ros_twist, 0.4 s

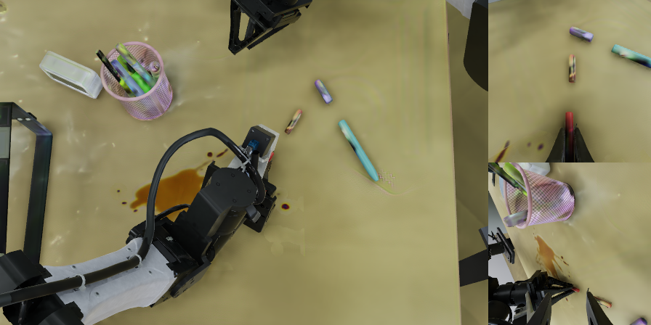R 385 -62 118, -22 64 -74, 36 -65 -67, 32. L 240 -32 13, 51 -60 -62, -76 -65 0, 8. Camera 5 2 873, 28 -1 -96, -32 -94 -8

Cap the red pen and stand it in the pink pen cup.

right_twist: {linear: {x: -0.049, y: -0.049, z: -0.013}, angular: {x: 0.33, y: -0.76, z: 1.15}}
right_gripper: {position: 0.040}
left_twist: {linear: {x: 0.006, y: 0.020, z: 0.119}, angular: {x: -0.10, y: 0.14, z: -0.07}}
left_gripper: {position: 0.000}
